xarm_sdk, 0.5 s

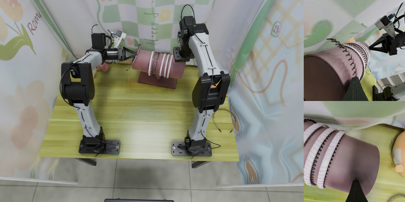R 405 -169 210, 27 3 -96, 16 -99 1, 0. L 440 71 209, 19 -97 -16, -55 -24 80, 1. Camera -185 -21 885, 46 0 -89, 2 -100 2
right.set_servo_cartesian([404.8, -169.4, 209.5, 179.4, -15.5, 9.2])
right.set_gripper_position(0)
left.set_servo_cartesian([440.0, 70.8, 209.1, 101.2, -35.3, 4.5])
left.set_gripper_position(12)

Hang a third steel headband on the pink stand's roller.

right.set_servo_cartesian([401.4, -163.2, 180.4, 180.1, -11.0, 9.5])
left.set_servo_cartesian([430.8, 61.3, 216.3, 100.7, -34.9, 4.1])
left.set_gripper_position(0)
